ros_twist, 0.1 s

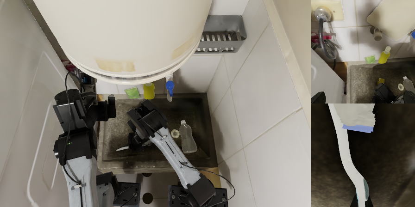R 252 141 -49, -9 44 -89, -95 -30 -5, 9. L 273 201 478, 83 0 -56, 1 -100 1, 92. Camera -42 4 1097, 44 1 -90, 6 -100 1

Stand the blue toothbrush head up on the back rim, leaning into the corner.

right_twist: {linear: {x: 0.037, y: 0.024, z: 0.110}, angular: {x: 0.07, y: -0.09, z: 0.00}}
right_gripper: {position: 0.003}
left_twist: {linear: {x: 0.000, y: 0.000, z: 0.000}, angular: {x: 0.00, y: 0.00, z: 0.00}}
left_gripper: {position: 0.092}
